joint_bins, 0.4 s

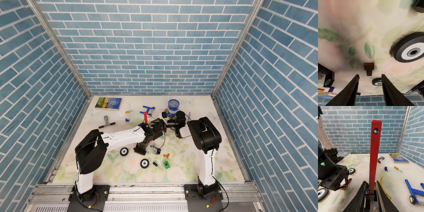R joints 17 122 52 67 -73 -3, 356 -27 127, -1 100 -1, 100 1 0, 24. L joints -54 117 85 -68 -11 50, 222 50 37, 5 25 -97, -97 26 1, 47. Camera -53 -58 801, 64 -1 -77, -1 -100 1

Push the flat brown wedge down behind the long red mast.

128 128 128 128 128 128 65 129 130 123 136 128 129 132
